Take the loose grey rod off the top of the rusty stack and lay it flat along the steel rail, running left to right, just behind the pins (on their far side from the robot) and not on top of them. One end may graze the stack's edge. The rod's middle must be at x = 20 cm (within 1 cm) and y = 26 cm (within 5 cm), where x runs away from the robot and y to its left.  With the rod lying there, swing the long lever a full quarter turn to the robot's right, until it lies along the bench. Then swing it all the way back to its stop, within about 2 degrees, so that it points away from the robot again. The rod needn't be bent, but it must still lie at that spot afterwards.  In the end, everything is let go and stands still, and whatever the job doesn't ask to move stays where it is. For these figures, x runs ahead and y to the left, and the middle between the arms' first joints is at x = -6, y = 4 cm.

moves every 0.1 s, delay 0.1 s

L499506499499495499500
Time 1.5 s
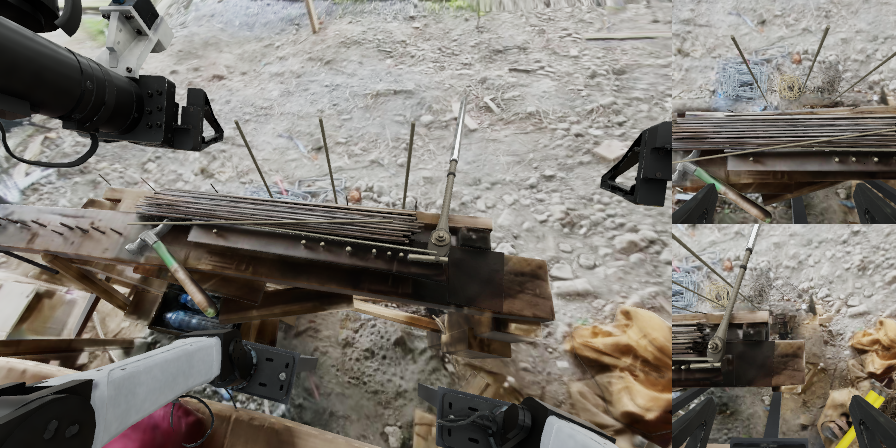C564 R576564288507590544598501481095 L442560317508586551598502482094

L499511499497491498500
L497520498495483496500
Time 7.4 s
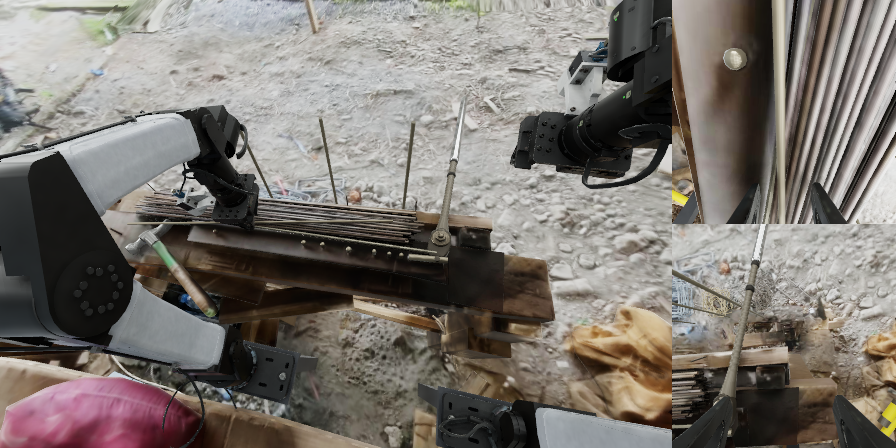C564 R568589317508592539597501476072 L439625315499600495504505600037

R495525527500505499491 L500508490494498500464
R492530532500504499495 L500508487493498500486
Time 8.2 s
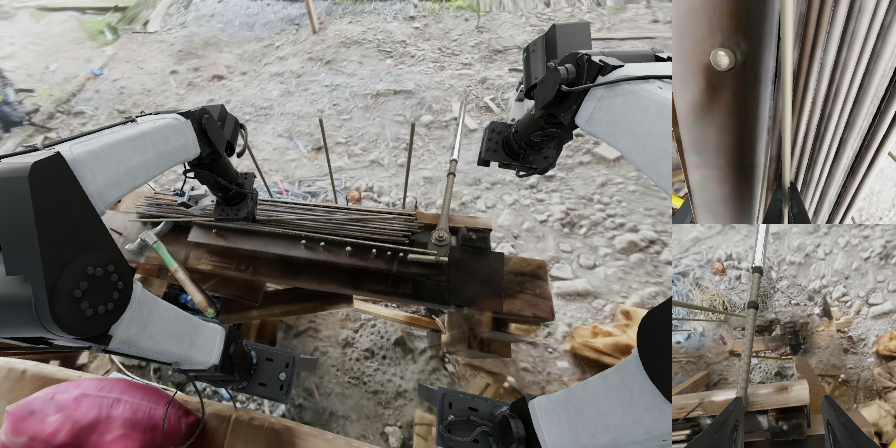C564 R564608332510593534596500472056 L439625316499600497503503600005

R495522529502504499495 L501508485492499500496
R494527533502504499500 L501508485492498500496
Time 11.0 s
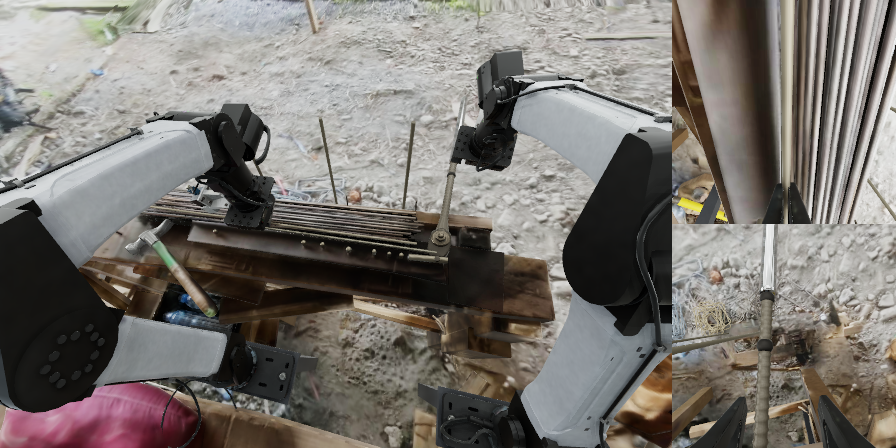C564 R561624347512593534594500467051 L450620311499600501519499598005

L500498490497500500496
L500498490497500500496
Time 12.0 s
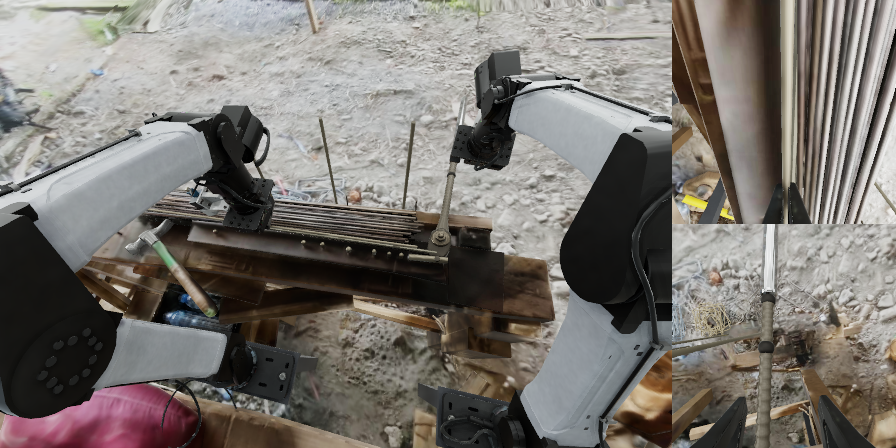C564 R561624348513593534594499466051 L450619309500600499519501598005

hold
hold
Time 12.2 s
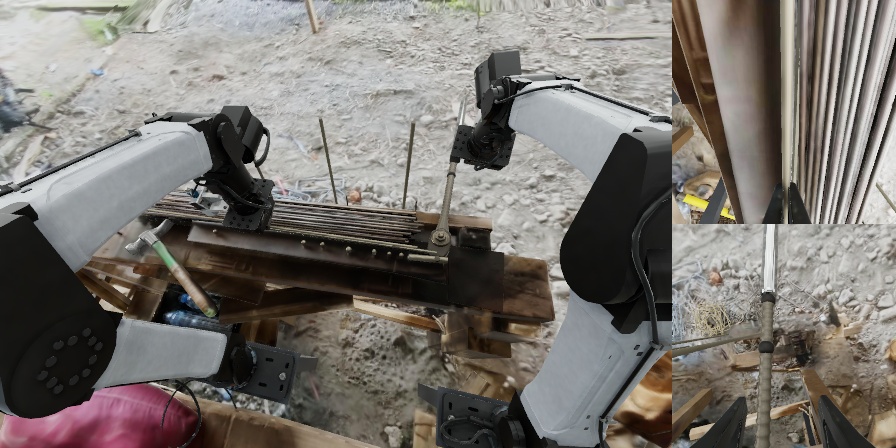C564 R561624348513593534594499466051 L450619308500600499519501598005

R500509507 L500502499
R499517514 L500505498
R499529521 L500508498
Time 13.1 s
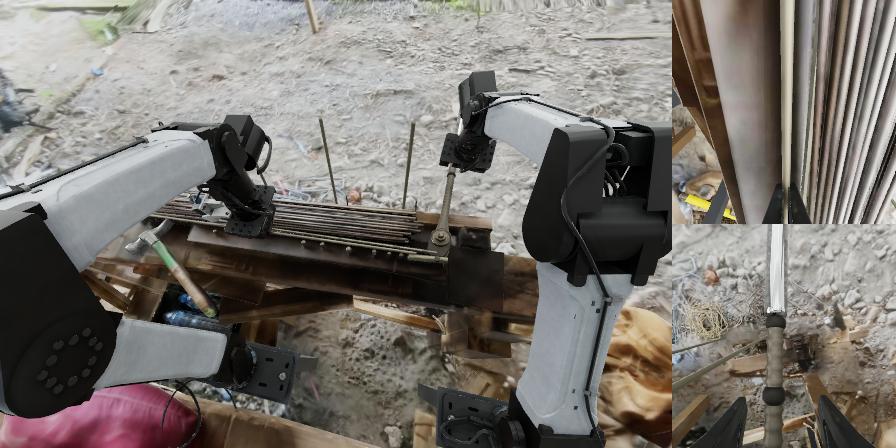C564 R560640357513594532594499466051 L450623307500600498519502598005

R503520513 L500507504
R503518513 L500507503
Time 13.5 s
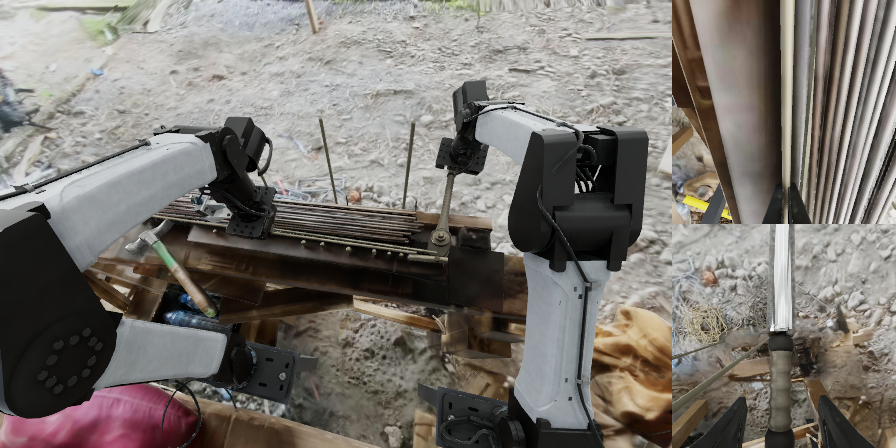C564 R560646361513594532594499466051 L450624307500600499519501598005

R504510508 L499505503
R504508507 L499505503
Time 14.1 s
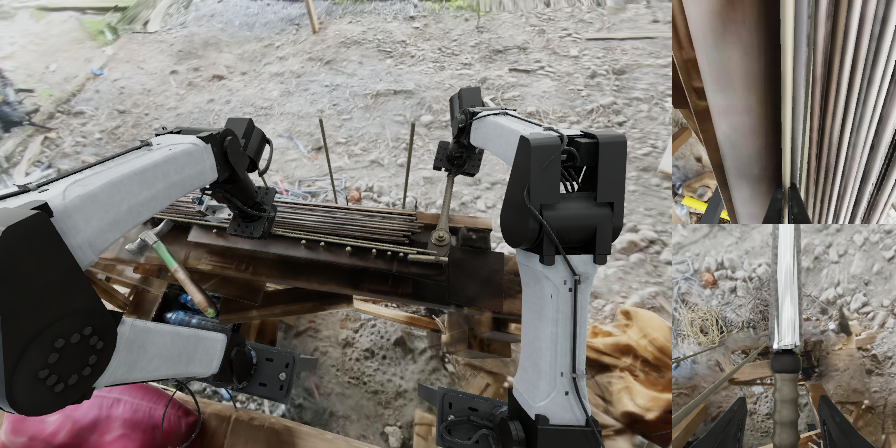C564 R560652363513594532594499466051 L450624307500600499519501598005

R504504504
R504502503
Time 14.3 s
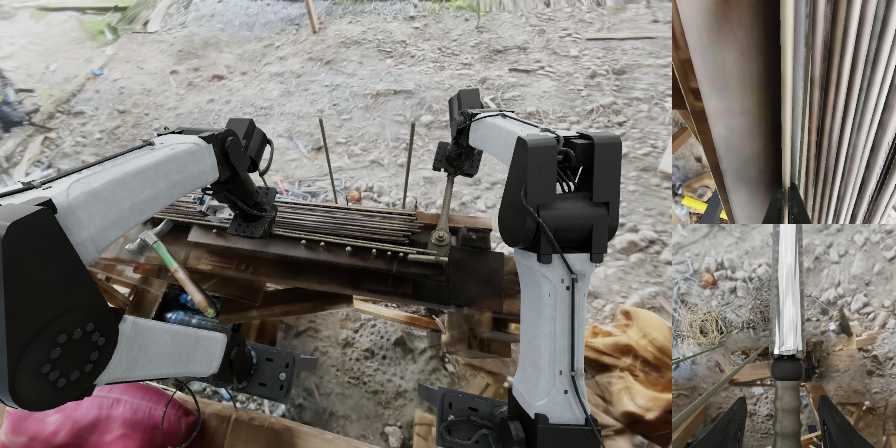C564 R560653364513594532594499466051 L450625308500600499519501598005

R504500503
R504501502
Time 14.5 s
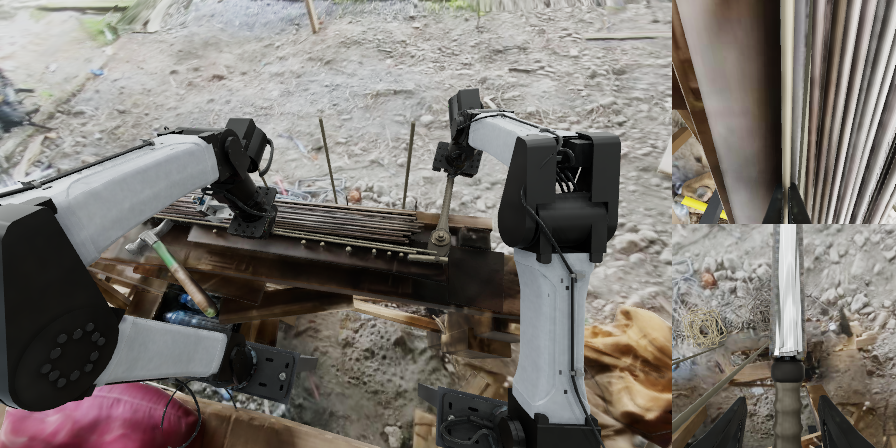C564 R560653364513594533594499466051 L450625308500600499519501598005

R504501502501500500460
R503501502501500500460
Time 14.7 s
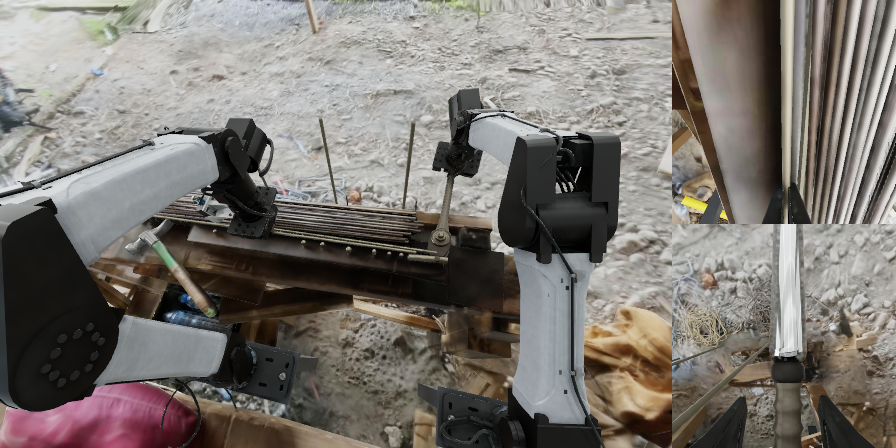C564 R560653364513594533594499466042 L450625308500600499519501598005

R503501502501500500468
R503501502501500501487
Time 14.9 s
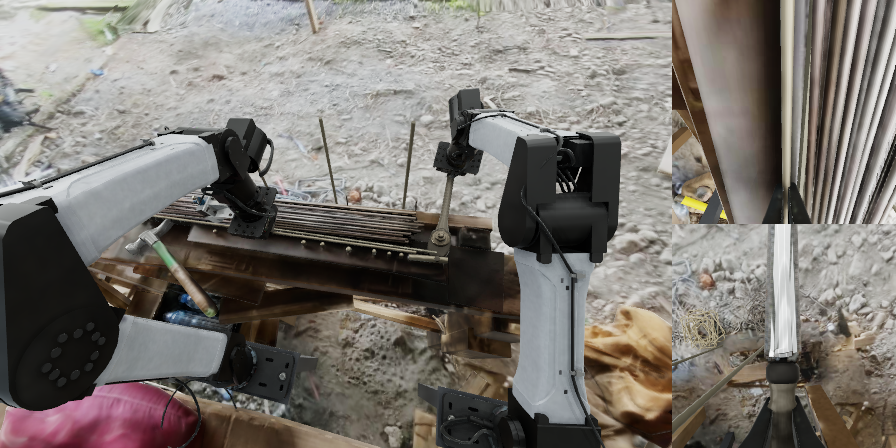C564 R561653364514594532594498466013 L450625308500600499519501598005

R503501502501500501488
R503501502501500501488
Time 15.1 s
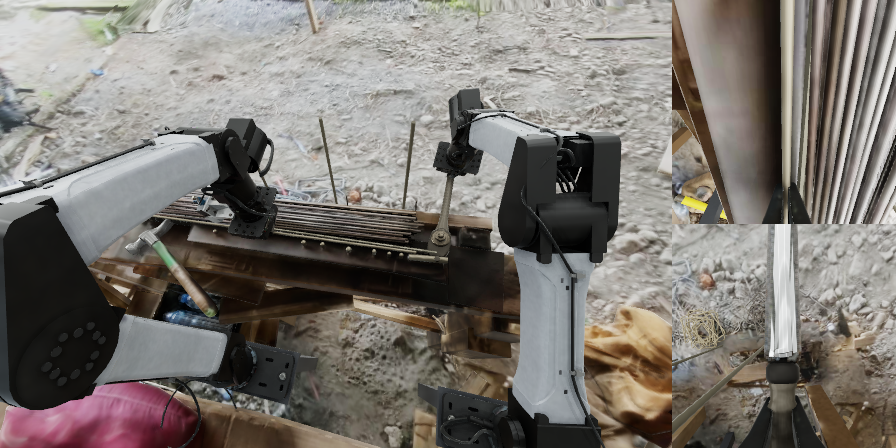C564 R561653364514594532594498466013 L450625308500600499519501598005

R502501502
R502501502
R502501502
R502501502
R500501502
R500501502
R500501502
R500501502
R500501502
R500501502
R500501502
R501501502
R501501502
R501501502 L500500500500500500518
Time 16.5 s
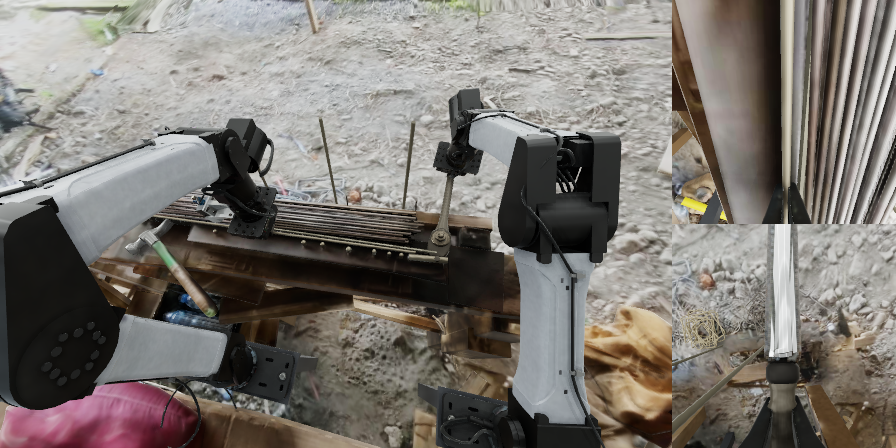C564 R561653364514594532594498466013 L450625308500600499519501598005

R501501502 L500500500500500500518
R501501502 L500500500500500500514
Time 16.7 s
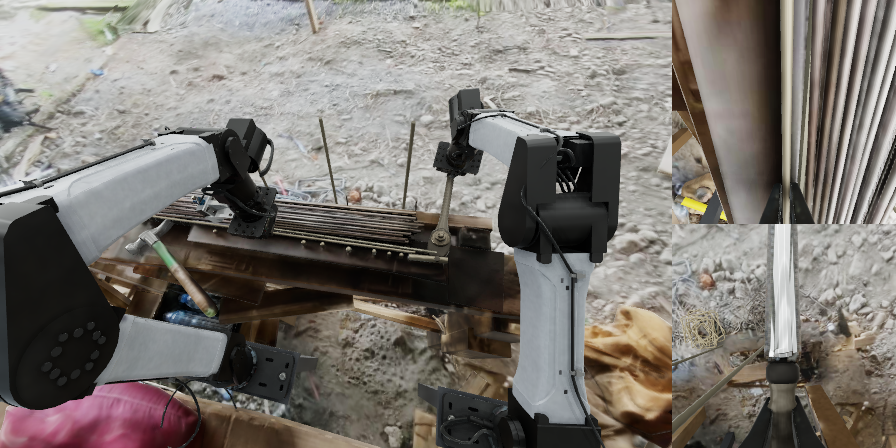C564 R561653364514594532594498466013 L450625307499600498519502598014

R501501502 L501500504
R501501502 L501500504
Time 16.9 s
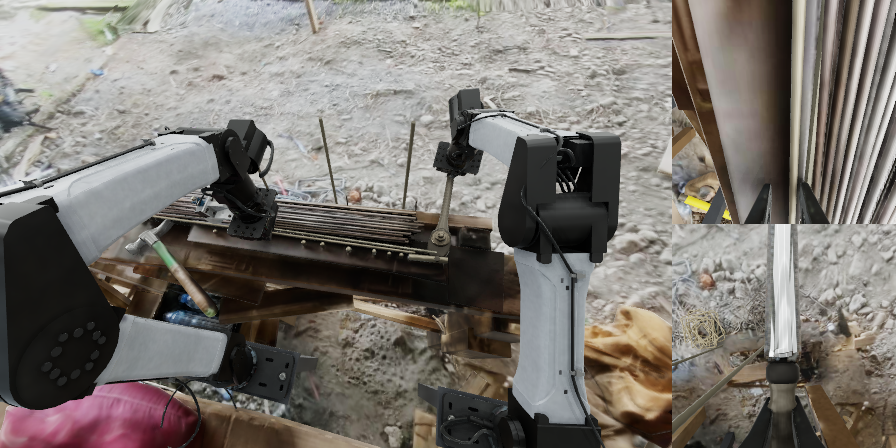C564 R561653364514594532594498466013 L450625307499600497519503598021

R501501502 L501500504
R501501502 L501500504
R501501502 L501499504
R501501502 L501496504
R501501502 L501492504
R501501502 L501481504
R501501502 L501470504
R501501502 L501457503502500500519
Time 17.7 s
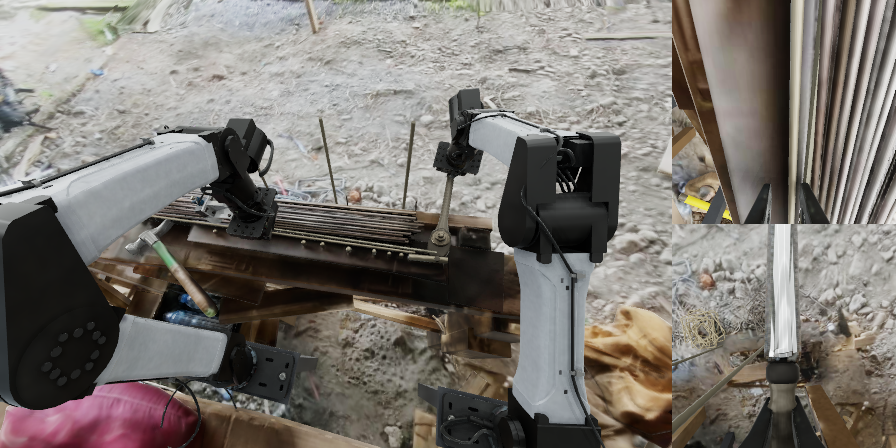C564 R561653364514594532594498466013 L450624307499600497519503598021

R501501502 L500450500501500500519
R511498498502504500490 L500449495500500500540
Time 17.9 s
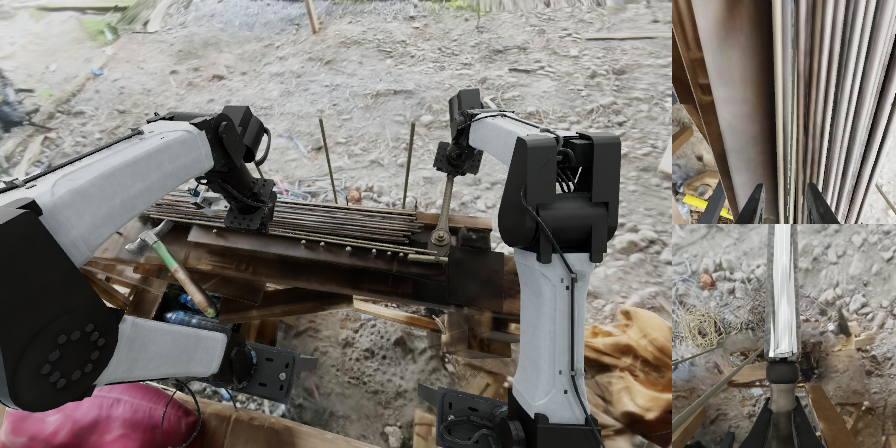C564 R561653364514594532594498466013 L450618309500600499519501598035

R522496495503508500490 L499451492498500500540
R535494489503513500490 L499463489497500501540
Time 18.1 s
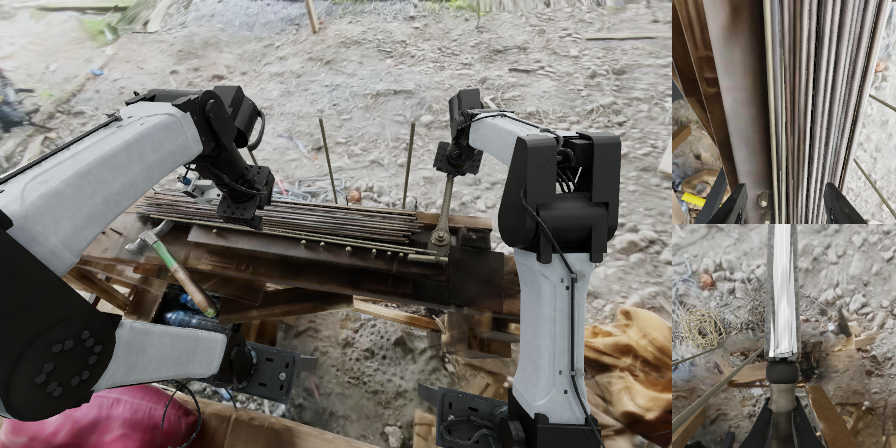C564 R561653364514594532594498466013 L450612311500600501519499598054

R547491483503517499490 L498473488497500501521
R559488477502521497490 L499481488497500500509
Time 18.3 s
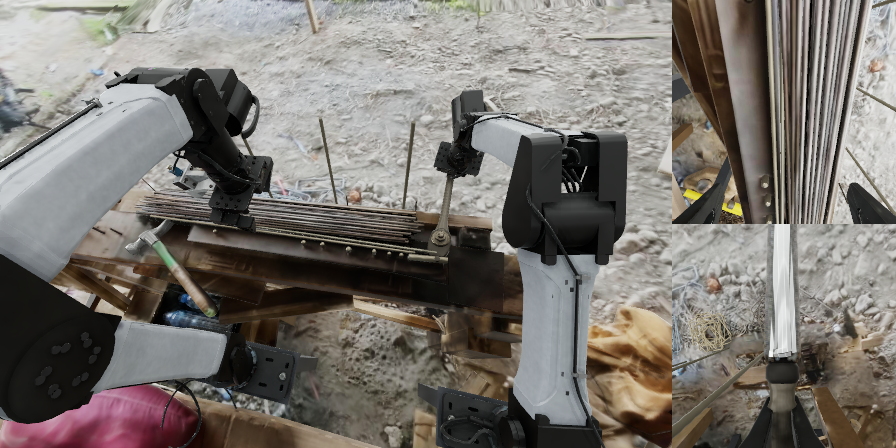C564 R561653364510593536593503464012 L450606310500600500519500598089

R571486469500525495490 L499485491
R567486469498523494490 L500487495
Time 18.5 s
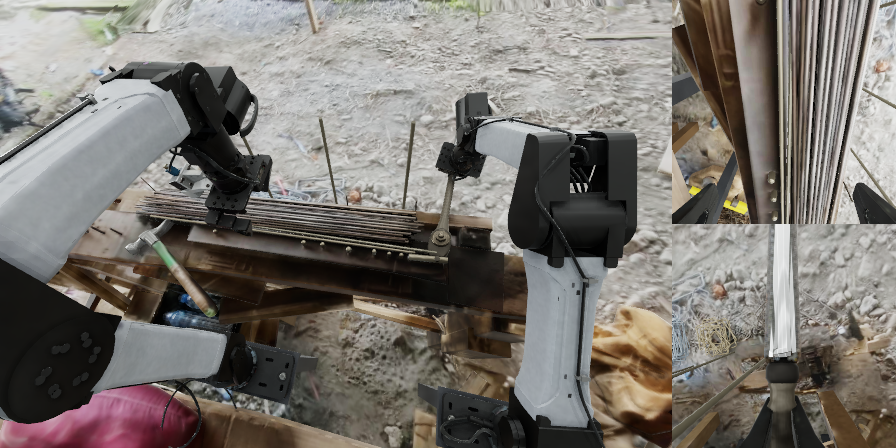C564 R563653364510592539592506461012 L450604309499600498519502598094

R571485464497526494490 L500489496
R572485461497526493490 L501490497
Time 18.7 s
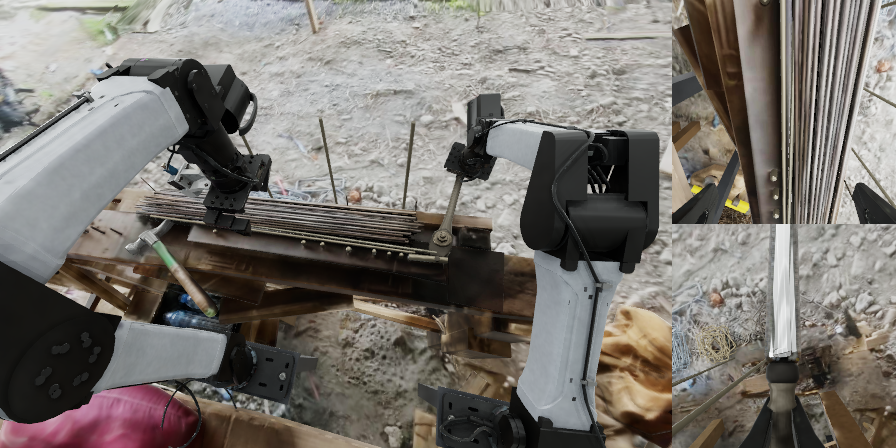C564 R568652362512591539589508455012 L450604309499600497519503598094

R562486465497523493490 L501490498
R563486460496524493490 L501490498
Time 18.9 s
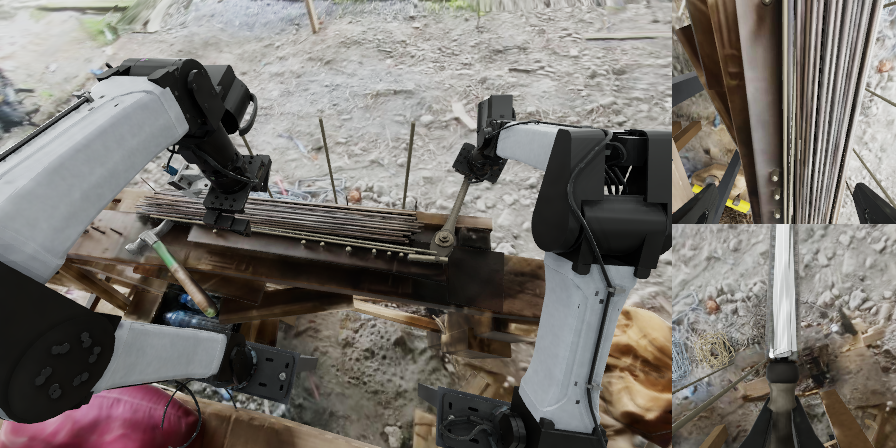C564 R573651359515591539586508449012 L450604308499600497519503598094

R564486456496525494490 L501490499
R567485451497527494490 L501490499
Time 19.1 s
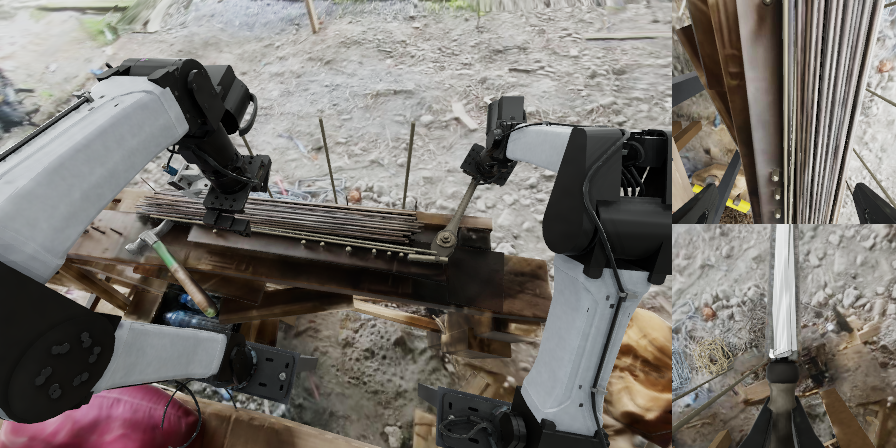C564 R577650357517590539582509444012 L450604308499600497519503598094

R559487455496524494490 L501490499
R558487451495525494490 L501490499
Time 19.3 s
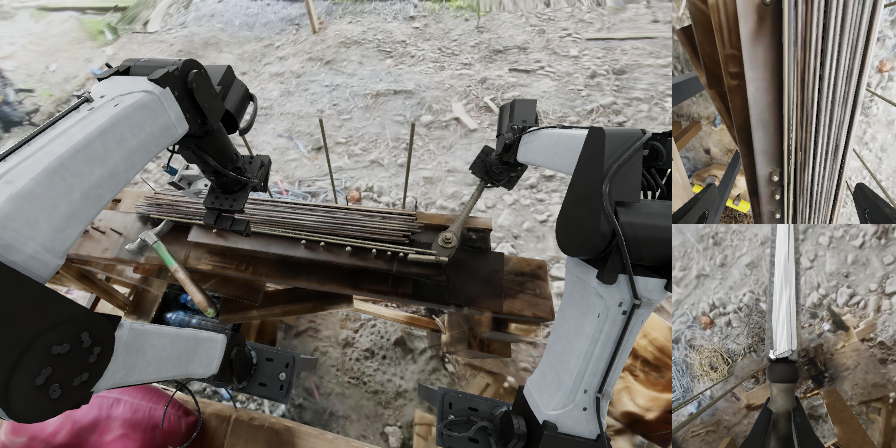C564 R583649354520590540578510438013 L450604308499600497519503598094

R556487448495525494490 L501490499
R557487443496527494490 L501492499
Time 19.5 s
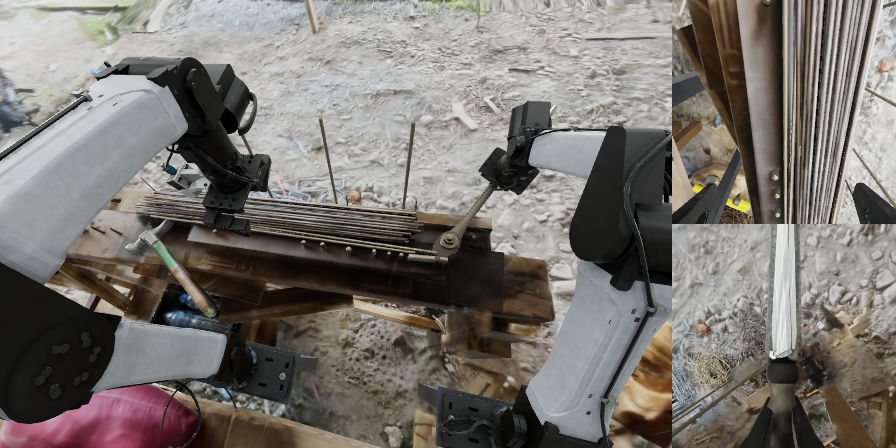C564 R587648351522589539574511433013 L450603308499600497519503598094

R550488450495524494490 L500495498
R548488446494524494490 L500497498
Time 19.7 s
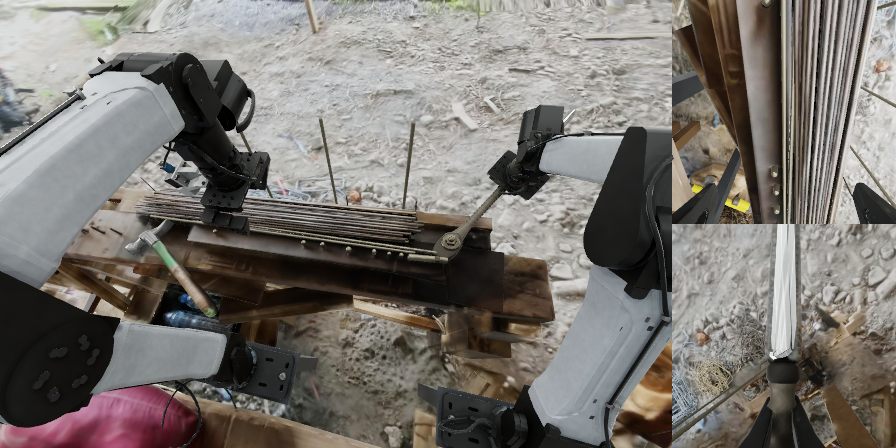C564 R592647346525589538568512428013 L450602308499600498519502598094

R546489443494525494490
R549488437495527494490
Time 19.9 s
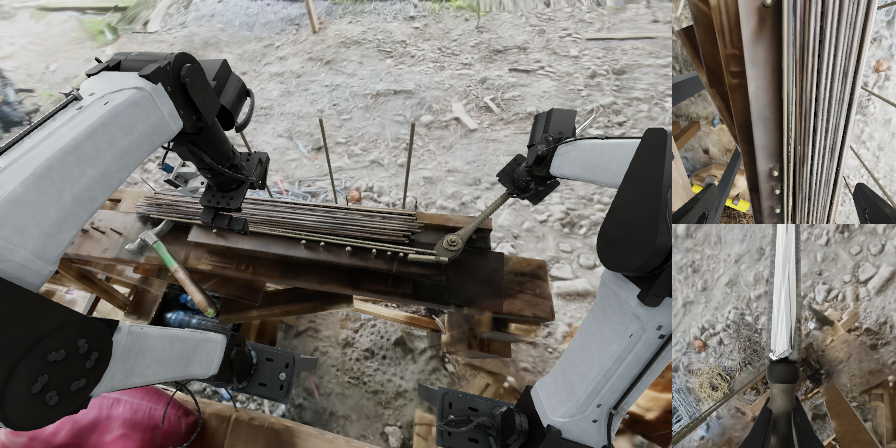C564 R595647343527589537563513424013 L450602308499600498519502598094

R543489443494524494490
R540490440493524495490
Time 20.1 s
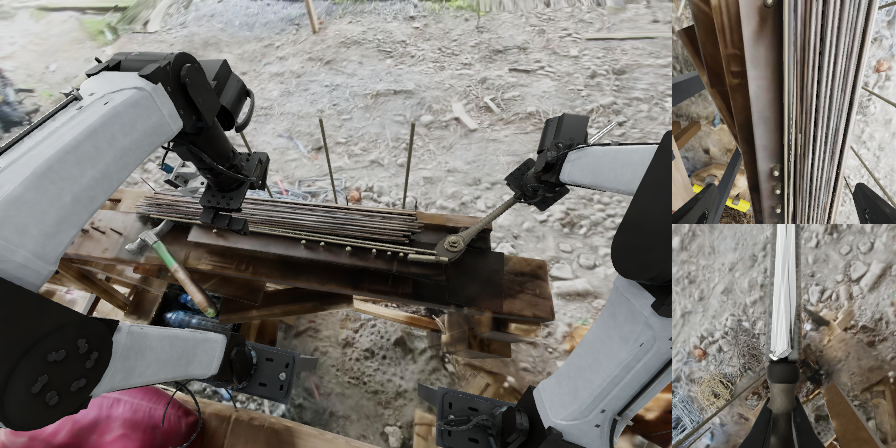C564 R599646338530588536557514419013 L450602308499600498519502598094

R538490437494524495490
R539490431494526495490
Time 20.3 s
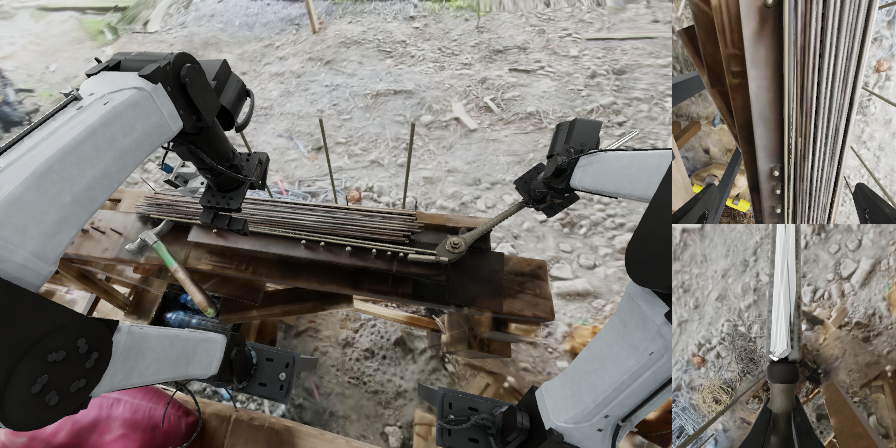C564 R602645334533588535552515416013 L450601308499600498519502598094

R539490425494529495490
R535490424494529495490
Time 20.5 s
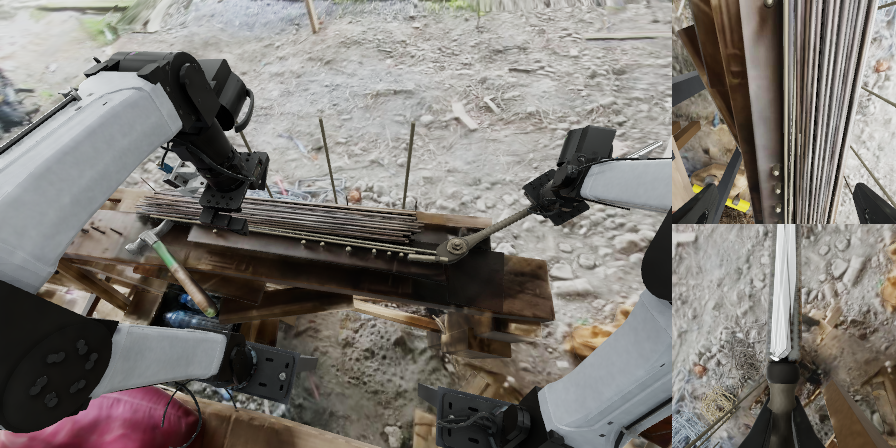C564 R606644328536587534545516412013 L450601308499600498519502598094

R532490424494528496490
R528491422494528496490
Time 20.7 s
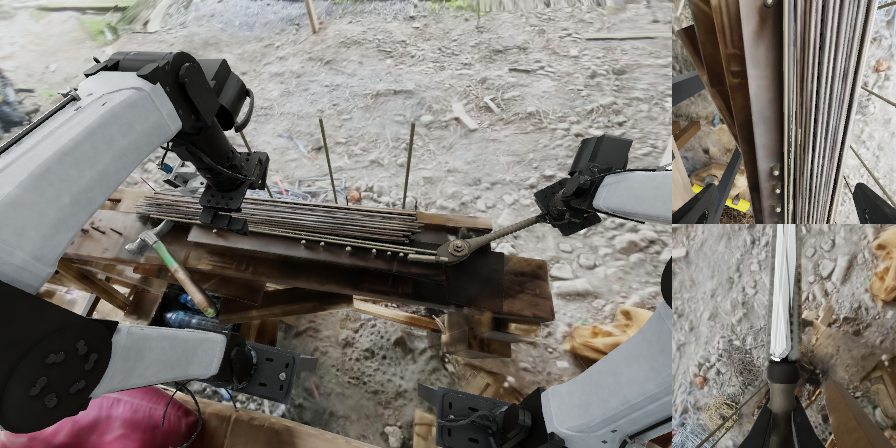C564 R609643322539586532536518408013 L450601308499600498519502598094

R524491422493528496490
R521492422493528497490
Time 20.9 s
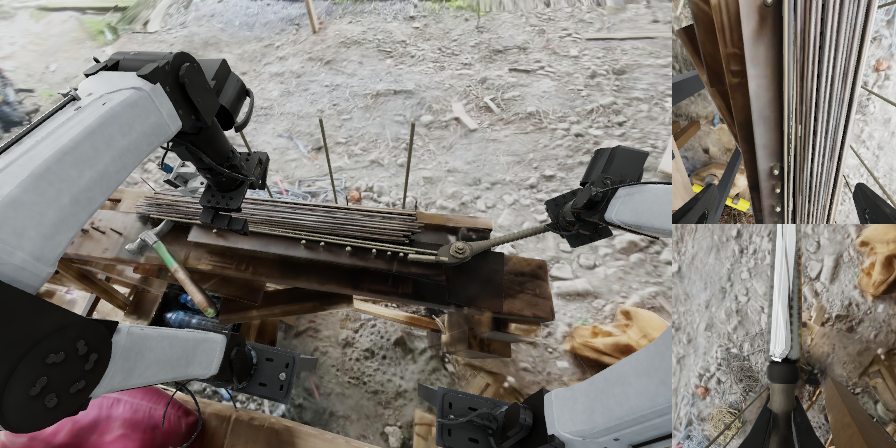C564 R612643314542586529527519406013 L450601308499600498519502598094

R517493422493528497490
R513493421494528497490
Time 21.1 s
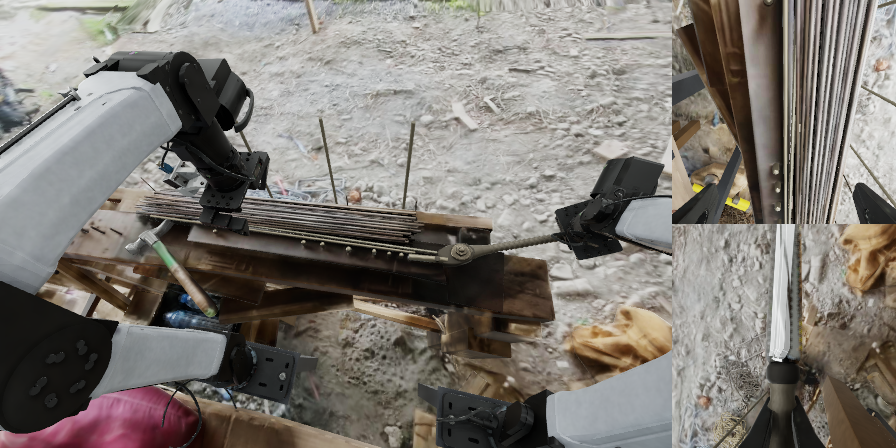C564 R614642307544586526518520404013 L450601308500600498519502598094

R511494421494528497490
R506495421494528497490
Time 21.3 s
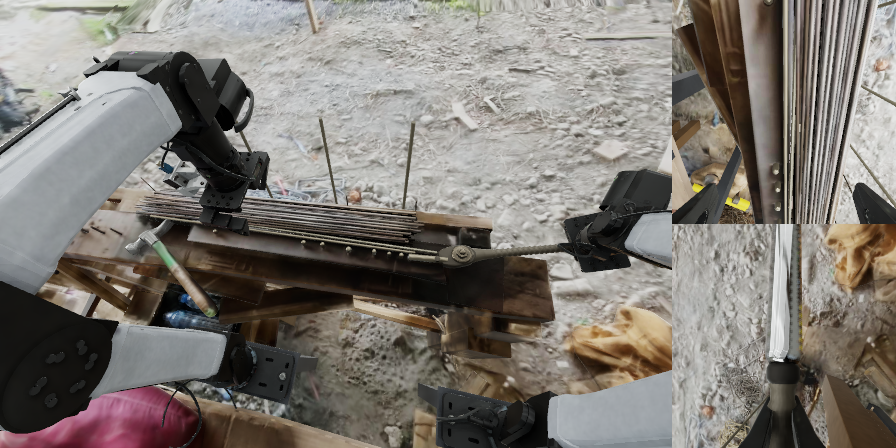C564 R615642299547585523508522403013 L450601308500600498519502598094

R502495422493527498490
R499496423493527498490
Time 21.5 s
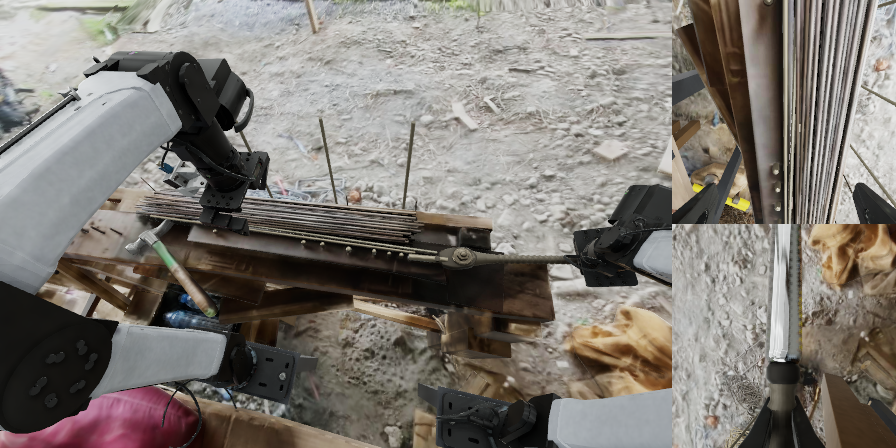C564 R616641292549585519499523403013 L450601308500600498519502598094

R496497424493526498490
R492497424494527498490
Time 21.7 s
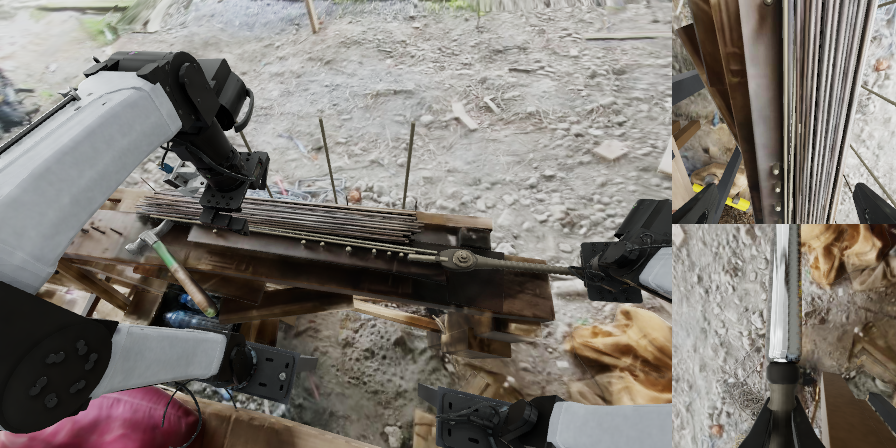C564 R616641284550585516490524404013 L450601308500600498519502598094

R490498425494526498490
R487498428493526499490
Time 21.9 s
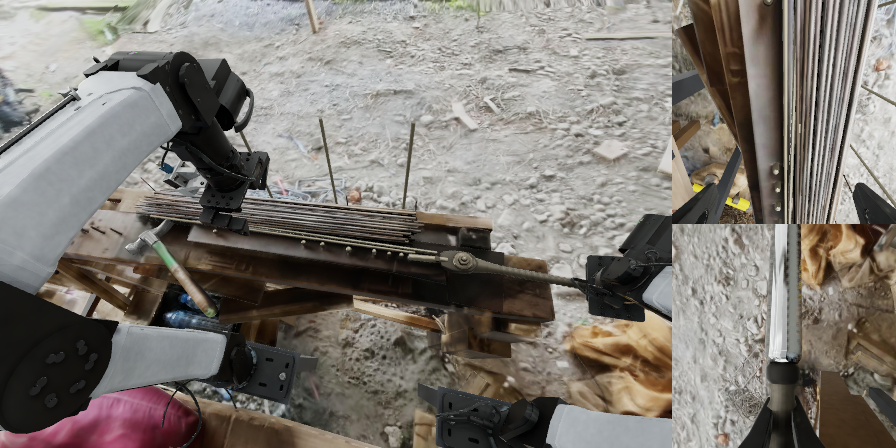C564 R615641277551585512480526405013 L450601308500600498519502598094

R485499431493525499490
R486499439493522499490
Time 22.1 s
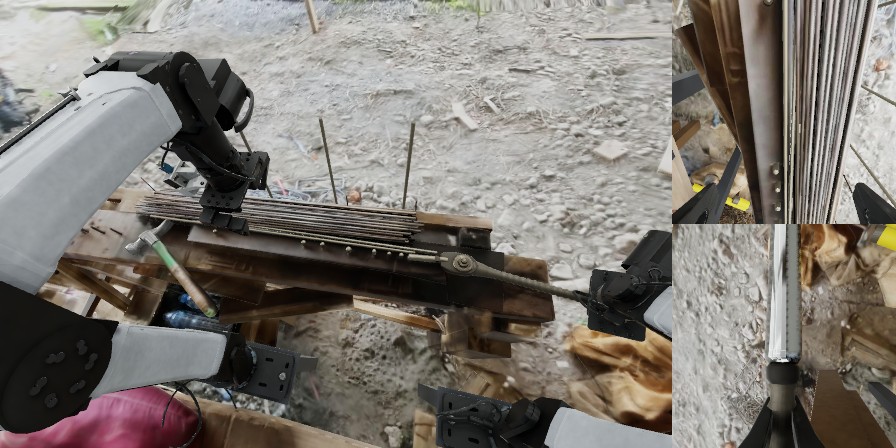C564 R613641269552585509472527408013 L450601308500600498519502598094

R486499445493519499490
R494498467491511499490
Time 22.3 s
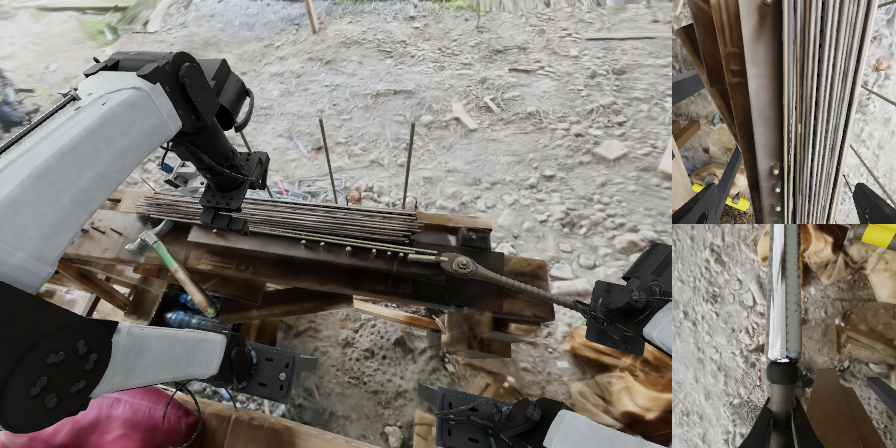C564 R612641264553585506465528411012 L450601308500600498519502598094

R502498486490503499490
R508497505489496499490
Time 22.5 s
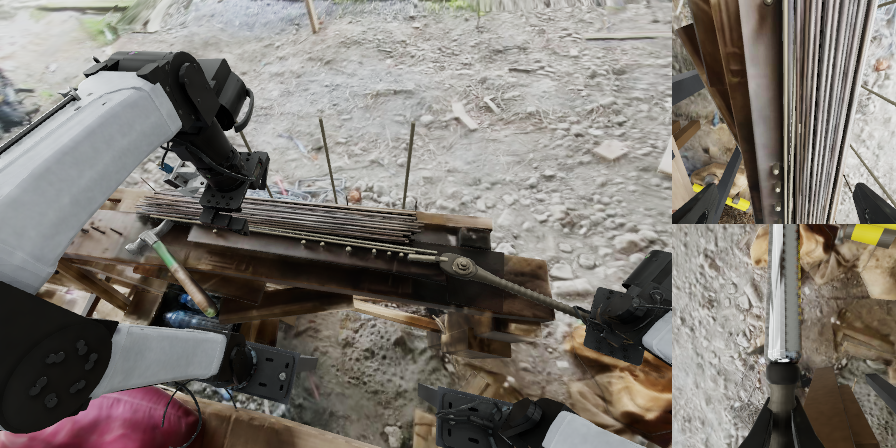C564 R611641262552585504461527412012 L450601308500600498519502598094

R513496519489491498490
R516496529490486497490
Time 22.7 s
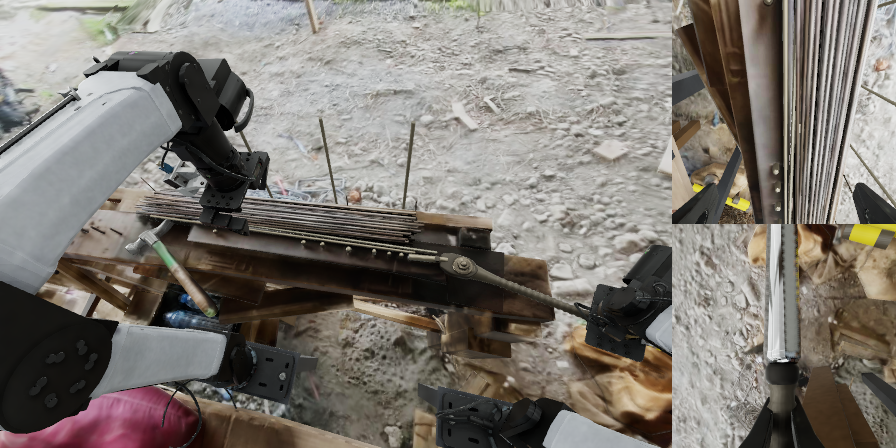C564 R611641262551586502462525411012 L450601308500600498519502598094

R512496519491490497490
R510496520492490497490
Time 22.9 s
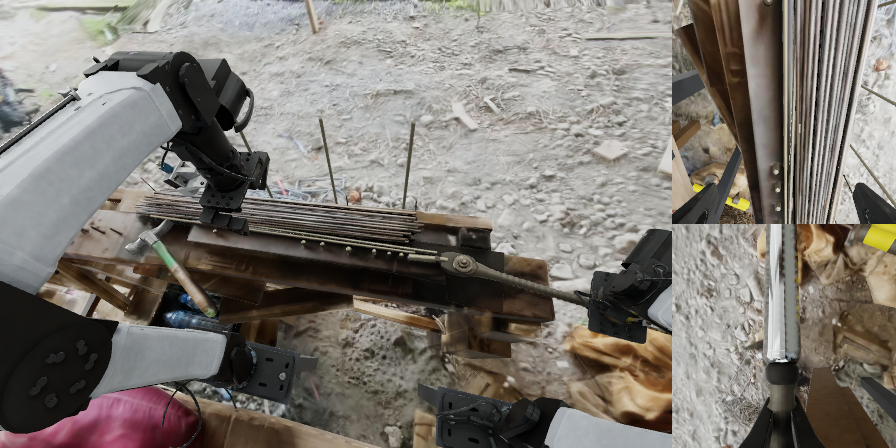C564 R613641269550586504469523408012 L450601308500600498519502598094

R510496523492489497490
R511496532491486497490
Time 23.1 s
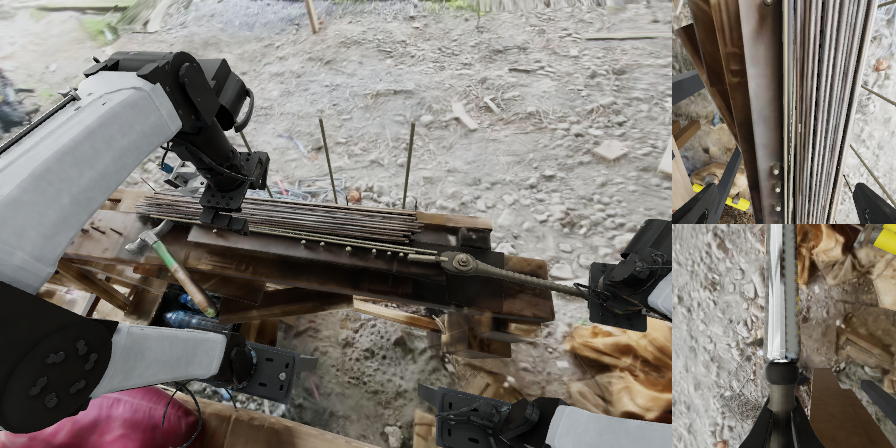C564 R615641275550586507476521405012 L450601308500600498519502598094

R509497523492489497490
R507497523493489496490
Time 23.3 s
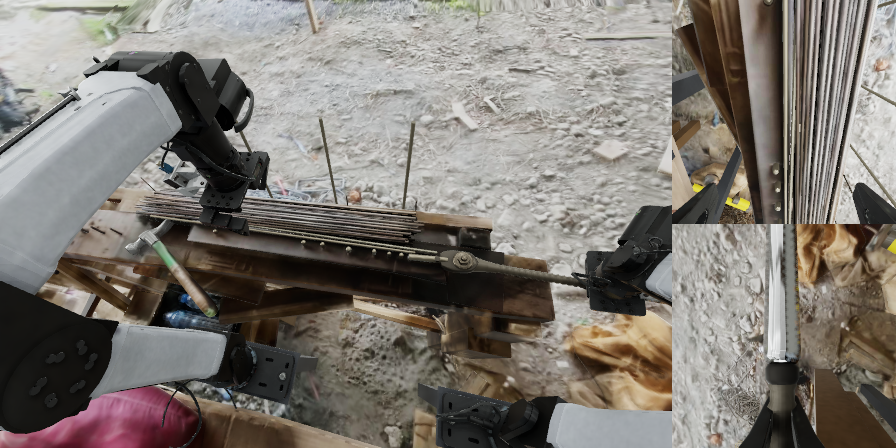C564 R616641281549587510484520403012 L450601308500600498519502598094

R506497523492489496490
R506497532492486496490
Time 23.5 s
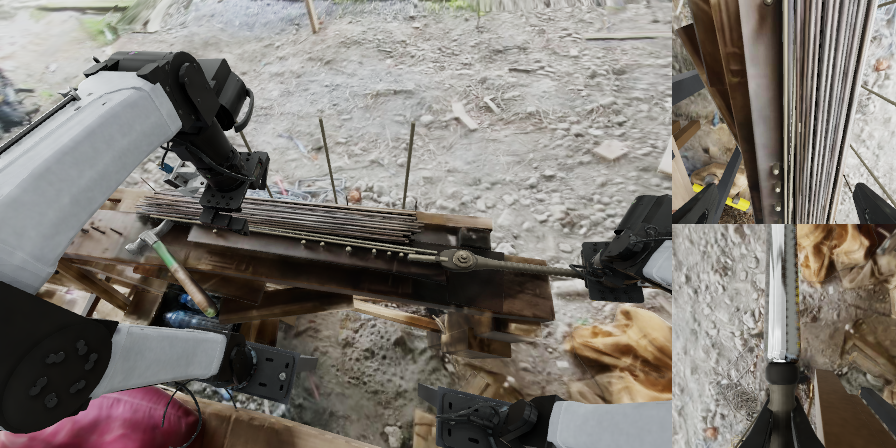C564 R616641285548587511489519403012 L450601308500600498519502598094

R506497524493489496490
R504497525493488496490
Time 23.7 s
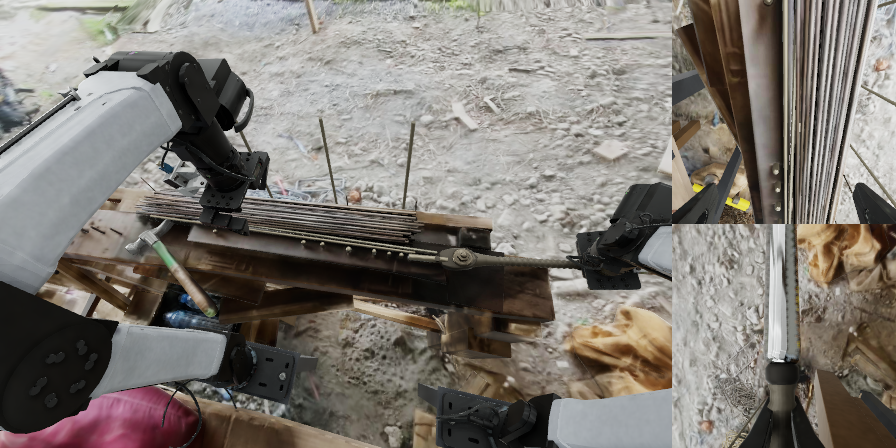C564 R616641292547587514498517402012 L450601308500600498519502598094

R502498525493488496490
R501498534492485496490
